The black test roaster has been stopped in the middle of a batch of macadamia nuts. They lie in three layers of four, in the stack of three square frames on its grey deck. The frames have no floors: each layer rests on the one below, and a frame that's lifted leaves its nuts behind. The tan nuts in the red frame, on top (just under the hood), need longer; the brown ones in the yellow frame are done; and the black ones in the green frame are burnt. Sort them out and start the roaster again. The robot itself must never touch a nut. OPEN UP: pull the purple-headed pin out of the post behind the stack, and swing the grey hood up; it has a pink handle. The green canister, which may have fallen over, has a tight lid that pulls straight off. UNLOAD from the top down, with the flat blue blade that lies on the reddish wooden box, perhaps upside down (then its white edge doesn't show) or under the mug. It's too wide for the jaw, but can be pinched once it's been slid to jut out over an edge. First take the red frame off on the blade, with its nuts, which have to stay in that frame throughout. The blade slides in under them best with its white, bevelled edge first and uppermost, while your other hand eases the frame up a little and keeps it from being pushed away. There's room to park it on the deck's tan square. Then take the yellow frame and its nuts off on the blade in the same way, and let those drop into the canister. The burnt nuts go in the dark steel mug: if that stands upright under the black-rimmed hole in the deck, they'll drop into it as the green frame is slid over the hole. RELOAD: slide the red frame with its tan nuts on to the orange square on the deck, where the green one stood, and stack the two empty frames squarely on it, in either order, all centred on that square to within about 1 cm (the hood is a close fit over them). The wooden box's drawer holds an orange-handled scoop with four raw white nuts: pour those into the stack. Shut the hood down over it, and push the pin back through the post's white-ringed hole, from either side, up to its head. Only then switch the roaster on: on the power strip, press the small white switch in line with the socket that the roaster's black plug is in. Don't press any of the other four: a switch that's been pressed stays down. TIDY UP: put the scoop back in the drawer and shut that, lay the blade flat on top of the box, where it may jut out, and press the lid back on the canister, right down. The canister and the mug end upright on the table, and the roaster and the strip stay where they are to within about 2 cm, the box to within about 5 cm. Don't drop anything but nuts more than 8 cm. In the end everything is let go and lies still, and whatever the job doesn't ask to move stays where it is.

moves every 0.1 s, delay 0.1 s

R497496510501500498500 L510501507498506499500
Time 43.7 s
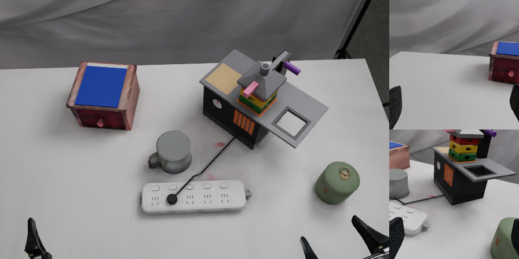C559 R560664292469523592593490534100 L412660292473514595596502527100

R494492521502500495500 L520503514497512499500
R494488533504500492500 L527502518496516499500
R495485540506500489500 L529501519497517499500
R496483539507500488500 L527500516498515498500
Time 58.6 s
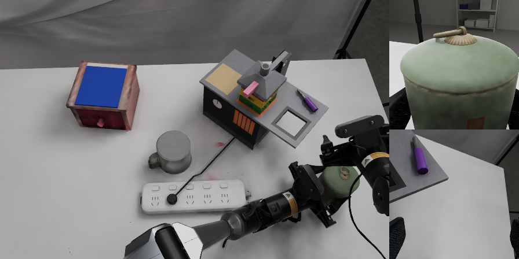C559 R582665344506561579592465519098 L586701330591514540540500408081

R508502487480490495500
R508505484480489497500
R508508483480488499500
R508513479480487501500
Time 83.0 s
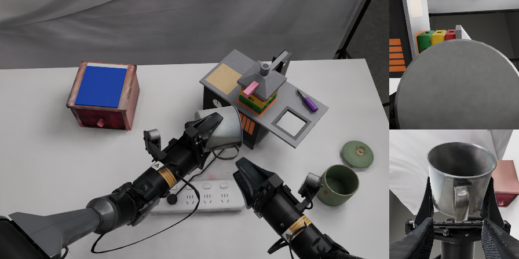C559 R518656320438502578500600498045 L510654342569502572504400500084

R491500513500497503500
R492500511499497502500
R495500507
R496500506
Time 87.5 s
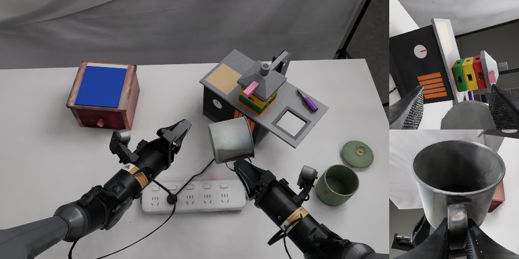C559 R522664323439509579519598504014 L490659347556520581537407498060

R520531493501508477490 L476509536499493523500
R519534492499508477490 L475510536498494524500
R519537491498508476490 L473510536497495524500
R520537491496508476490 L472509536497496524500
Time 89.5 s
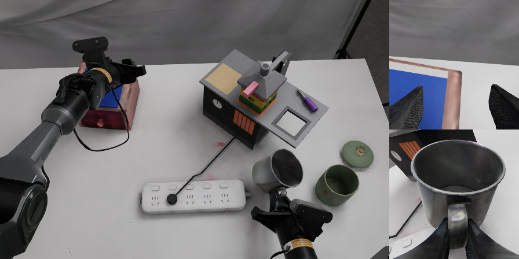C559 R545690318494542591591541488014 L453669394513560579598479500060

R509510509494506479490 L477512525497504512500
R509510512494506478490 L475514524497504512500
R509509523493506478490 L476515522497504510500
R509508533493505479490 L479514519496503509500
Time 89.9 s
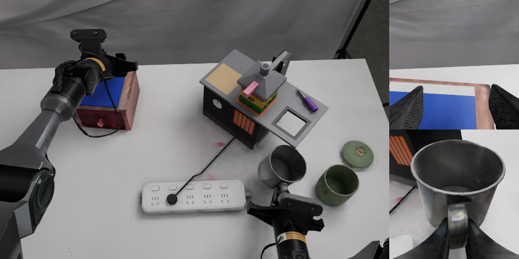C559 R547691323511543590597515481014 L444674404508564577600494494060

R510511537494504484490 L484511514497503506500
R509514533495502490490 L489508510497502504500
R506514525496501495490 L493506506498501503500
R502514521497499498490 L496503502
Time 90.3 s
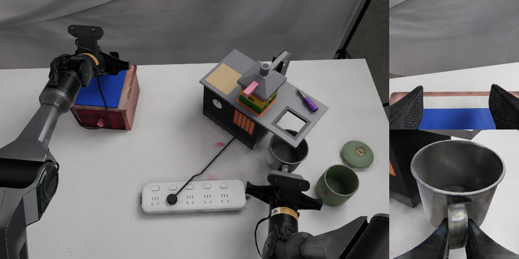C559 R551693334523543587597499475014 L439678408506566575600501491060

R500514518497499500490 L498500500
R499513515497499501490
R499512513 L499498499
R498510510 L499499498
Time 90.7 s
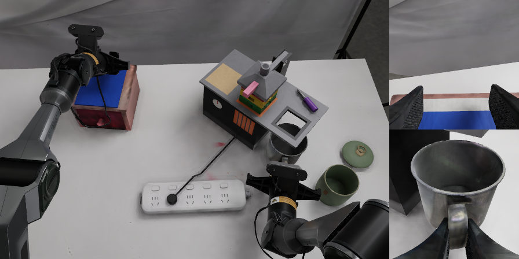C559 R552696339523544587597497475014 L439678408506566575600501491060

R498511507 L499499498
R498512506
R498512505
R498512505500499502490 L499498500
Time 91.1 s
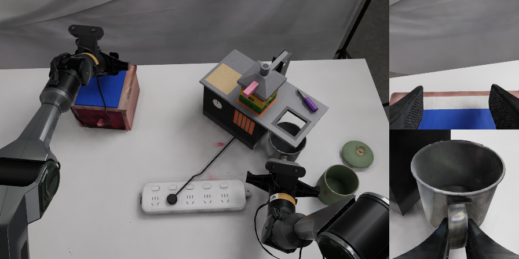C559 R552699341523545586597496476014 L439679408506567574600501491060

R498509504 L499498500
R498505504 L499498500
R498502503
R498502502
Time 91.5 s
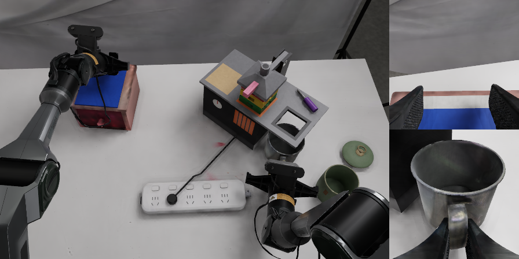C559 R552701342522545587597496477014 L439679408506567574600501491060

R498502502
R498502502
R498502502
R499502501
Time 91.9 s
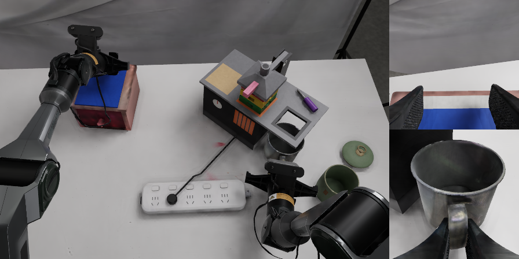C559 R552701342522545587597498477014 L439679408506567574600501491060

hold
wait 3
R500500499 L501505503
R500499499 L501509507
L501512508
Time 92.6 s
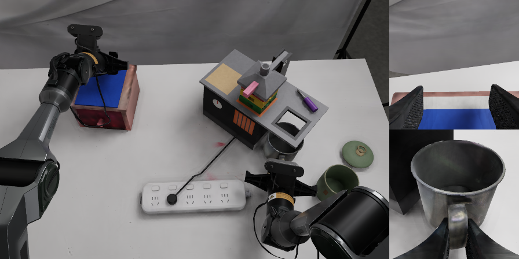C559 R551701342522544587597498477014 L439678409506567574600501491060

L501514507
R500499499499500501526 L501515504
R500499499499500501526 L500514503
R496492489499500500519 L500509503
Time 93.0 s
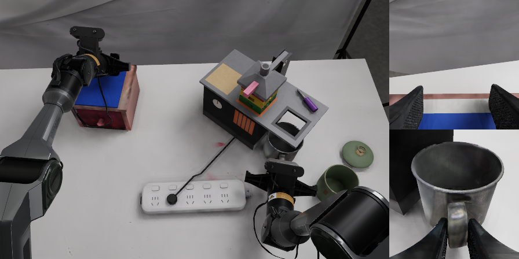C559 R551701342522545587597499476036 L439682410506567574600501491060

R493485479 L500508502
R492477472500496495500 L500508496
R492474469500492490500 L499508491
R492475475501489484500 L499507488
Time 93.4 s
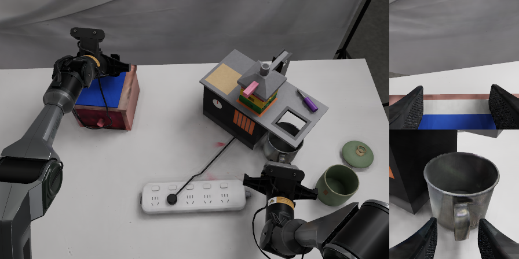C559 R549693336519543588598496480038 L439684408506568573600501491060

R492476482502487481500 L499501488
R493477488503486480500 L499501487
R494477491504485480500 L498502487
R494478494504484480500 L499502487
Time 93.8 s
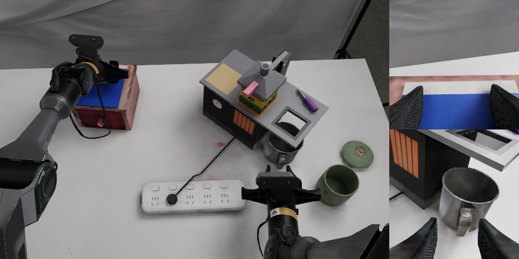C559 R546686332513537592597478495038 L439683404506567574600501491060

R492479497503483480500 L499502487
R490479500504483480500 L499502492
R489479502504483480500 L500502496
R489481504503484480500
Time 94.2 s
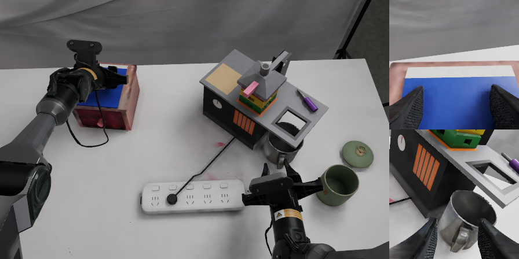C559 R543678332502530595590458511038 L438683401506567574600501491060

R489482505503484480500
R488483506503484480500
R487481508504484481500
R486480509505484481500
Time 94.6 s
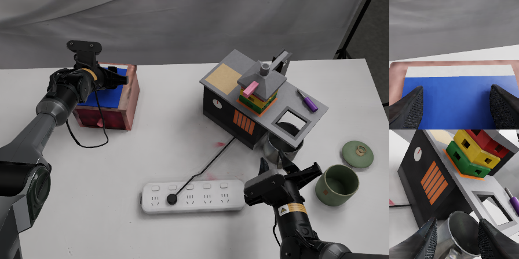C559 R540671334491526596576440523038 L438683401506567574600501491060

R486479510506484481500
R487479511506484481500
R487479512506485481500
R487480512506485480500
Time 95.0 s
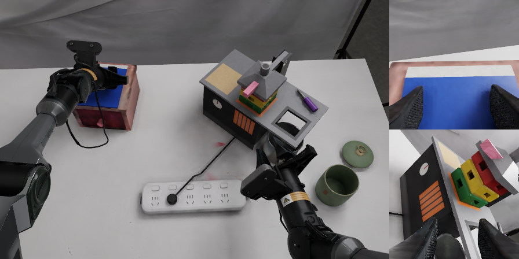C559 R536664338480522595557424530038 L438683401506567574600501491060

R487481511506486480500
R488482511506486479500
R489482512507487479500
R489483513507487479500
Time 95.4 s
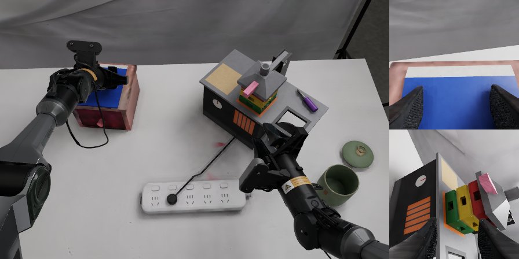C559 R533659342471521593537412531038 L438683401506567574600501491060

R489483513506488479500
R490486512505489480500
R491489511504490482500
R493492509503492485500
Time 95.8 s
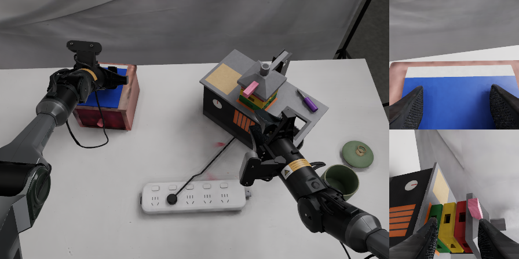C559 R529653347462521590510404527038 L438683401506567574600501491060

R493495508502493488500
R494497507501495490500
R494499507501496492500
R494500507501496492500
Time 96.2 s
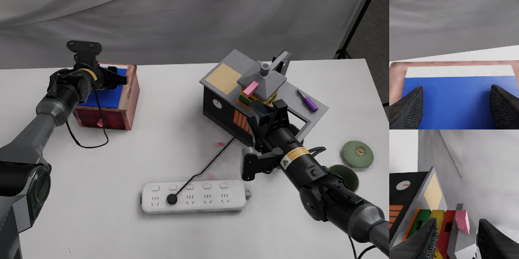C559 R527650349459522588497403523038 L438683401506567574600501491060

R495501507500496492500
R496501505500497493500
R498503503499498496500
R499504502
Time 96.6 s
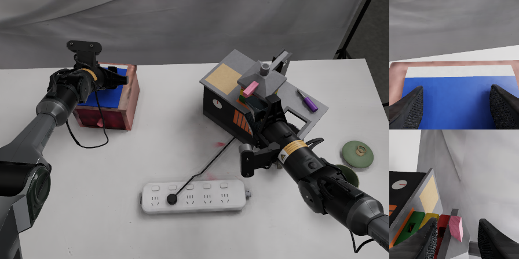C559 R526649351457524587490403522038 L438683401506567574600501491060

R499504502
R499504501
R500504501
R500503501
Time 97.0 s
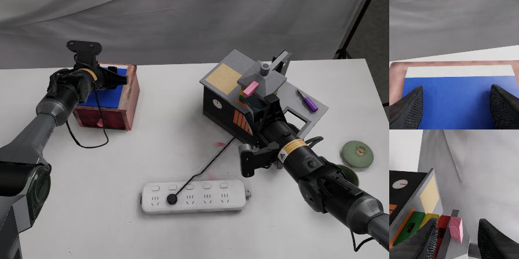C559 R526650351457525587489403522038 L438683401506567574600501491060

hold
hold
hold
hold
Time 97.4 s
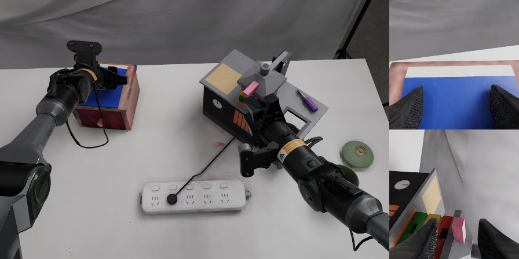C559 R526650351457525587489403523038 L438683401506567574600501491060

L502497507
L504494514
L505494522
L504495526
L503499520
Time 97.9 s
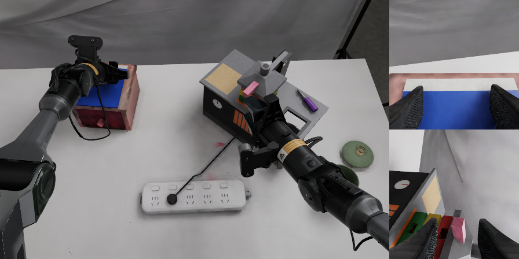C559 R526650351457525587489403523038 L439683407506567574600500492060

L502503512
L502506505
L501508503
L501507502
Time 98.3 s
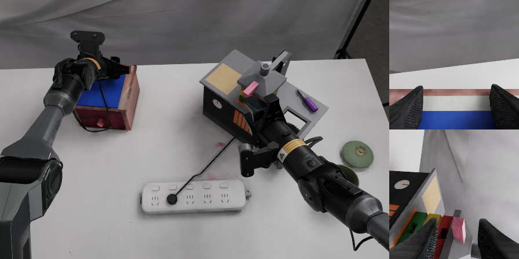C559 R526650351457525587489403523038 L439684409506567574600500492060

L501506502
L501506496
L500505491
L499506487
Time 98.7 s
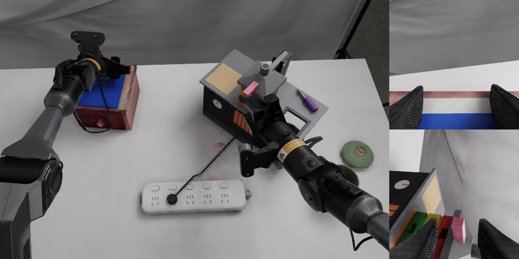C559 R526650351457525587489403523038 L439684409506565575600500492060

L499506485
L499506486
L500507487
L500507488
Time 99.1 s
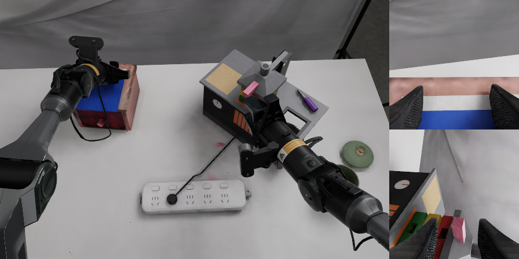C559 R526650351457525587489403523038 L439684405506565576600500492060

L500507489
L500507489
L500507488
L500507491
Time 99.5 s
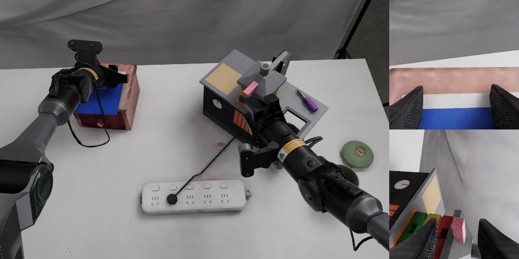C559 R526650351457525587489403523038 L438684402506565576600501492060

L501507494
L501507496
L501507496
L501507496
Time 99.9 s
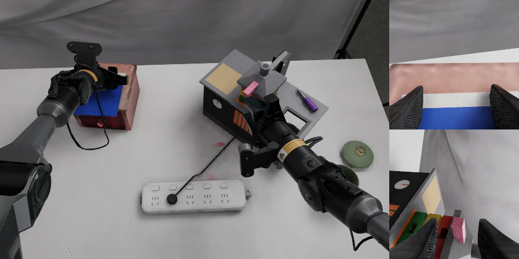C559 R526650351457525587489403523038 L438684401506565576600501492060

L501507496
L501507497
L501506497
L501506497
L501506497
L501505498
L501505498
L501505498
L501504499
L501504499
L501504499
L501503499
L501503499
L501503499
L501503499
L500502499
L500502499
L500502499
L500502499
L500502499
L500502499
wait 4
R499501508 L500490500
R499502516 L500478500
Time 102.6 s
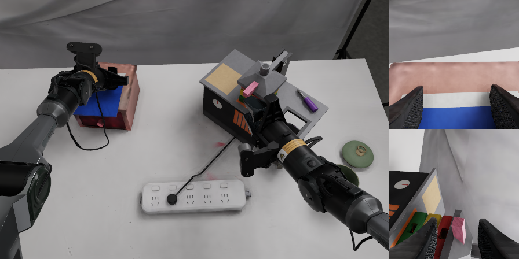C559 R526650352457525587489403523038 L438684401506565576600501492060

R499503523 L498468498501502502500
R499504525 L496457498504504505500
R500504524 L492453495510508510500
R500504522 L489451493515511513500
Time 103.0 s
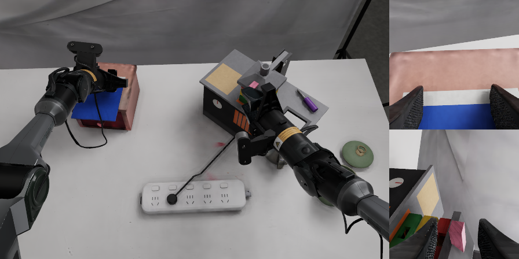C559 R525652360457526587489403523038 L438683396505572570599505487060

R500502514 L487450491519512516473
R500500506 L485448492521512516473
R500498502 L485447491523512516486
R500498501 L483447491524512517500
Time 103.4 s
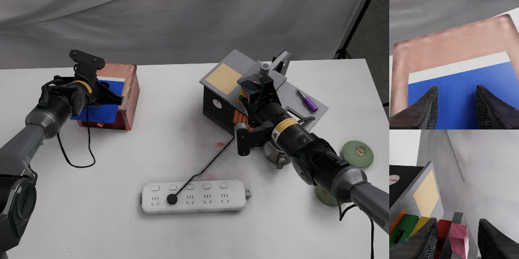C559 R525653363457526586489403523038 L437682386505570572593522471033

R500491500500501505500 L483449489525512517500
R500484500499503510500 L484451488525511517500
R501477501498504516500 L484454486525511518500
R503470501498505520500 L485456486525511518500
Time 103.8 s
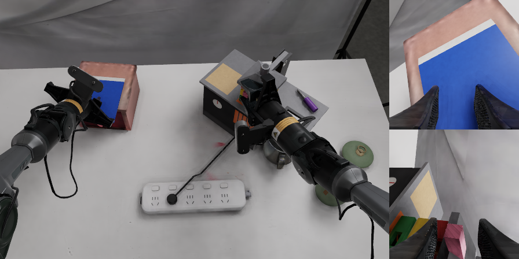C559 R525651364457525587497403526038 L433680376505563578582542461033

R505466502498506522486 L485459486526510518500
R506463503498506523486 L485460487526509517500
R508459506499506523492 L486462488525508518500
R510458508500505524500 L486463489525508519500
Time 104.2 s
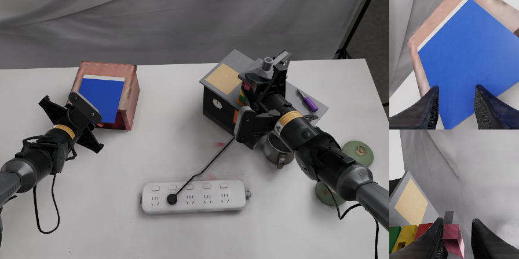C559 R526644365458520589521407531026 L430681365505555584565562456033

R511460509500505524500 L487466491524508519500
R512462509499504524500 L487466494525507518500
R513464510499504524500 L488467498525507519500
R514466511499504524500 L490468501525507519500
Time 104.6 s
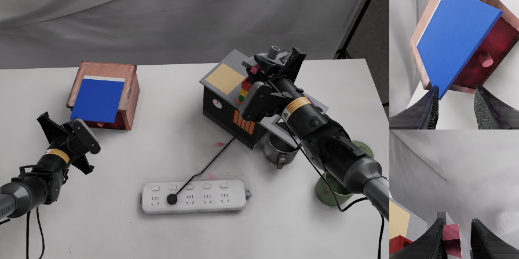C559 R529636369459514590543416533025 L428684358504548588548576456033

R515469511499503523500 L491470506524508520500
R515471512499503523500 L492474509523508520500
R515474513498502523500 L493479514523508520500
R515476514499501523500 L495481518523508520500
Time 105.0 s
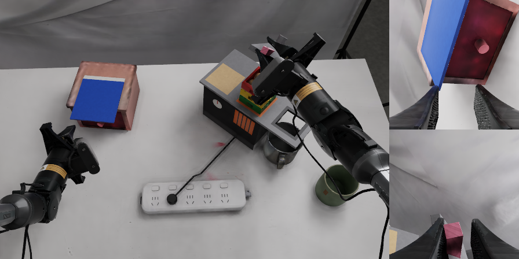C559 R534627374461507592567434533025 L425687355504538593522590462033

R515478515499501524500 L495484523523507519500
R514480514499500524500 L496486527523507518500
R514482514498500523500 L496478524520504511500
R515484514498500523500 L496468522518502506500
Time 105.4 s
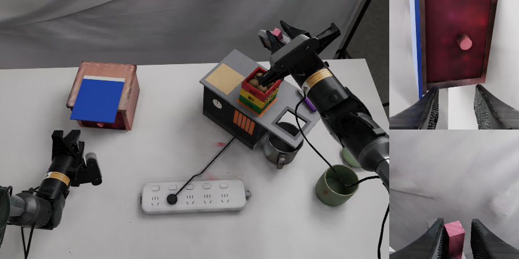C559 R539622379463501593583456534025 L425694357507532595500595468033

R515485514498499523500 L496462519516501502500
R515486514499499523500 L496463518515500500500
R515488515498499523500 L495464517515500500500
R515489515498499523500 L496464517515500500500
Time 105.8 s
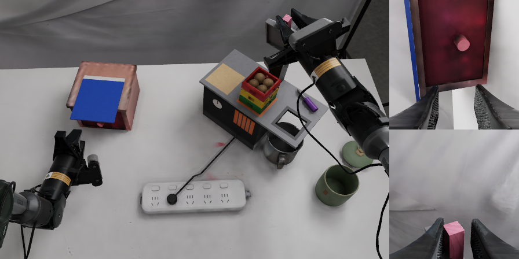C559 R543620385463496593591480535025 L425693358507529596499596471033

R515491515498499523500 L496469514512500500500
R516492514498498523500 L498479508508500500500
R511494509499499515500 L499487504504500500500
R510495508500499514500 L500494501
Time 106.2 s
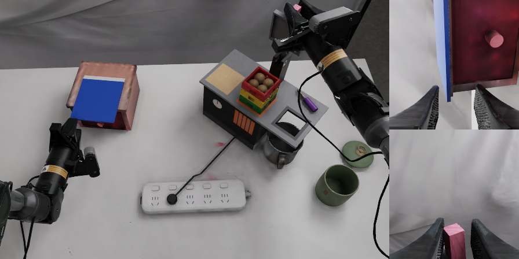C559 R547619390464492593593505536025 L424686362507519598498598481033

R510495508500499512500 L500497501
R511495508500499513500
R509496505500499510500
R507497504500499509500
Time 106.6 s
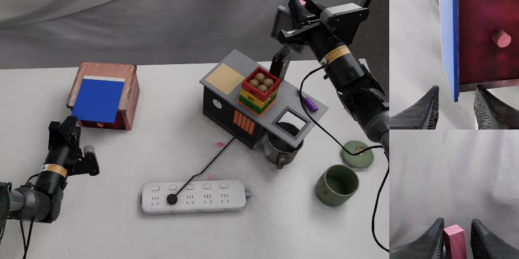C559 R550619393465489593592516537026 L424685362507518598498598482033

R507498505500499509500
R508498505500499510500
R508498506500499510500
R508498505499499510500
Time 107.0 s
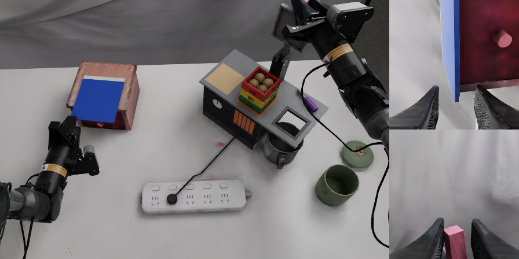C559 R551619394465487593590523537026 L424685362507518598498598482033

R506498503499499508500
R503498501500500505500
R502498500500500503500
R502498500
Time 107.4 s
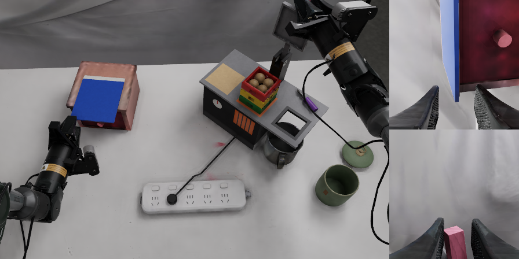C559 R552619395465487593589528537026 L424685362507518598498598482033

R502498500
R501498499
R501498499
R501498499
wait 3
R501499499501500502518 L500501505
R501499500501500501518 L500501510500501500500
R504493492500500498509 L501501514
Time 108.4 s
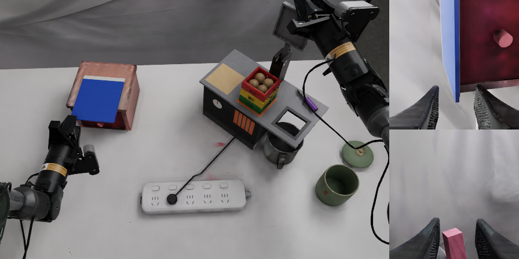C559 R553618396466484593587533537042 L424684364507518598498598483033

R506488484500500496500 L501504515499502500500
R509488472500502496500 L501507515
R511491463500504495500 L501508514498502499500
R507497471501504494500 L501507510
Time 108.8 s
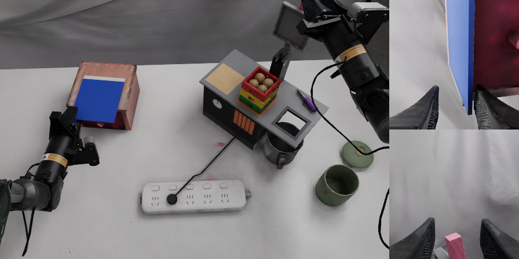C559 R557614388468485593587534536042 L424683369509517598497599483033

R503504477500510492500 L500507505
R500509479499515490500 L500507501
R495518478493516486539 L500508499
R489524478488514484539 L500507499
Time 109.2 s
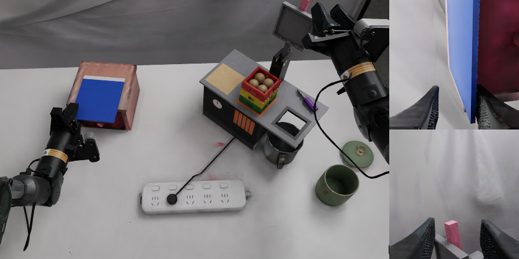C559 R559615381478486597592530525050 L424683370509517598497599483033

R483526479483508482524 L500507499
R477526480481502481506 L500505499
R473522481480496481500 L500504500499500500479
R471519482481491481500 L500502500500500500479
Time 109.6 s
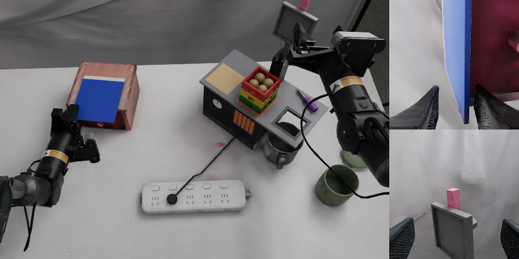C559 R554623373486508599598516512081 L424685370509518598498598482022

R472516484482488481500 L500497500500500500490
R474511485484486482500 L500492500
R479512486484485482500 L500488500501500500488
R483513487485484481500 L500484500501500500488
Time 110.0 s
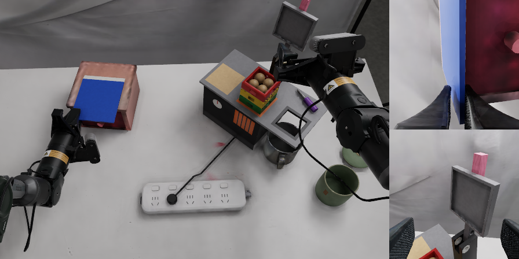C559 R548627369478530593598504521081 L424684370509518598498598482007

R486516488485483483500 L500483499501500500494
R491520489485482484500 L500493497497500501500
R495526491485481485500 L500487498
R495531491484479487500 L500483498
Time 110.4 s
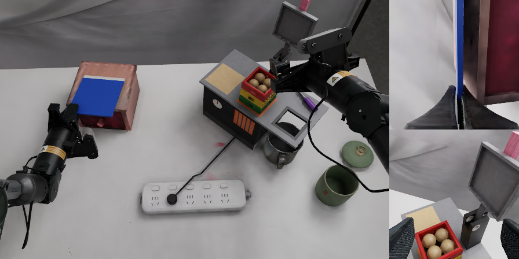C559 R545631365469548582592495538081 L424680371509518598498598482004

R495532492486478490500 L501485498
R494531493489477493500 L501488499
R494527495494478497500 L501491500
R494522497497479500500 L501492500
